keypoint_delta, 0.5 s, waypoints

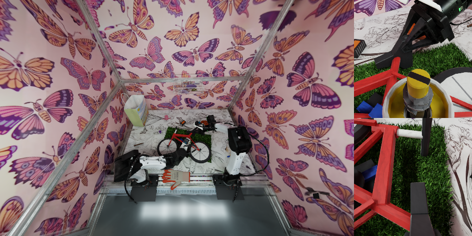R 146 797 500, -84 53 10, 12 0 99, 18. L 71 737 341, 51 34 79, 84 2 -54, 22. Camera 883, -1 77 64, 100 2 0

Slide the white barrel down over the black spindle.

R500500500502500518498500482 L467502508520500475563500459
